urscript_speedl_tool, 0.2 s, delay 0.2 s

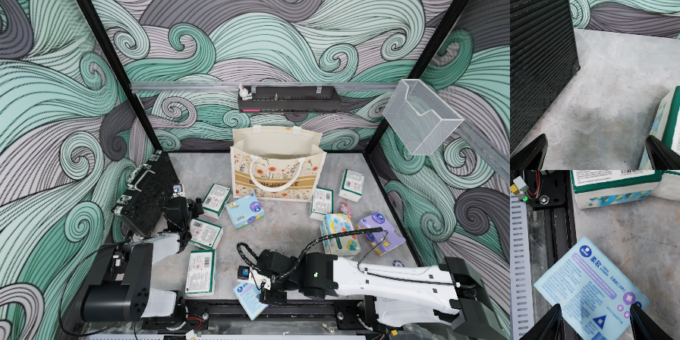R 20 688 130, -49 87 6, 11 -1 99, 67. L -285 720 438, -23 47 85, 97 3 25, 94. Camera 802, 0 76 65, 100 0 0

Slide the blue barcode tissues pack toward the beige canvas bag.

speedl(in_tool([0.002, 0.000, 0.000, 0.00, 0.00, 0.00]), a=5) # right
rq_move(75) # right
speedl(in_tool([0.000, 0.000, 0.000, 0.00, 0.00, 0.00]), a=5) # left
rq_move(0) # left
